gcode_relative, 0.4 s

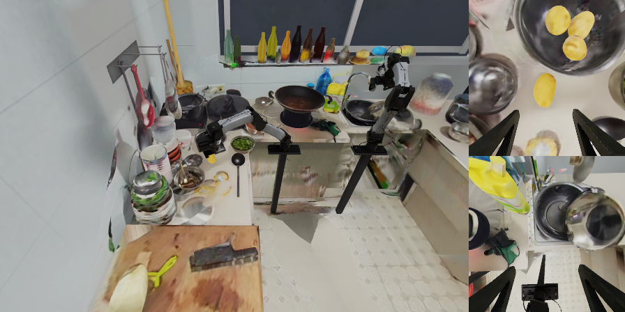R 268 -328 309, 45 -1 -89, -2 -100 0, 92. L -135 734 90, 45 18 -88, 47 -88 6, 80. Camera -1185 580 1019, 74 2 -67, 2 -100 -1

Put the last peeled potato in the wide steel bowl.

T2 G91 G1 X-0.7 Y-1.1 Z-1.1 A-0.8 B0.1 C0.4 S80.9
